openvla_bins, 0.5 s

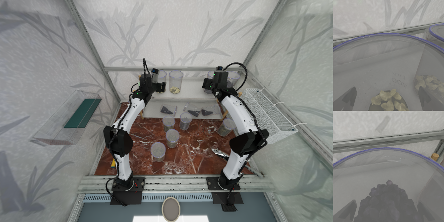R 329 -207 721, 23 -48 84, 97 19 -15, 87. L -48 -210 724, 40 -56 73, 91 31 -26, 87. Camera 802, 0 -64 -77

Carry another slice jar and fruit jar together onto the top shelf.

128 128 126 127 128 128 255 128 128 128 128 128 128 255
